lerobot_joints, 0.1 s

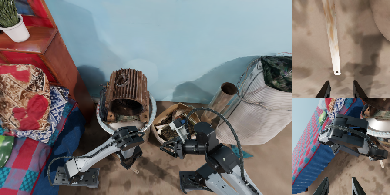R joints 34 32 38 -42 -43 24, 98 -105 637, 11 90 -43, 59 -41 -70, 36. L joints -59 168 60 22 2 -114, 135 72 87, 0 -8 -100, 82 -57 4, 35. Camera -119 -26 1373, 52 0 -85, 3 -100 1
{"right_j1.pos": 34.1, "right_j2.pos": 32.5, "right_j3.pos": 38.5, "right_j4.pos": -41.7, "right_j5.pos": -42.6, "right_j6.pos": 24.5, "right_grip.pos": 39, "left_j1.pos": -58.7, "left_j2.pos": 168.3, "left_j3.pos": 59.7, "left_j4.pos": 22.4, "left_j5.pos": 2.2, "left_j6.pos": -114.3, "left_grip.pos": 38}

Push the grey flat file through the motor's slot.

{"right_j1.pos": 34.1, "right_j2.pos": 32.5, "right_j3.pos": 38.5, "right_j4.pos": -41.7, "right_j5.pos": -42.6, "right_j6.pos": 24.5, "right_grip.pos": 39, "left_j1.pos": -58.3, "left_j2.pos": 171.3, "left_j3.pos": 61.3, "left_j4.pos": 19.6, "left_j5.pos": 0.4, "left_j6.pos": -115.3, "left_grip.pos": 39}
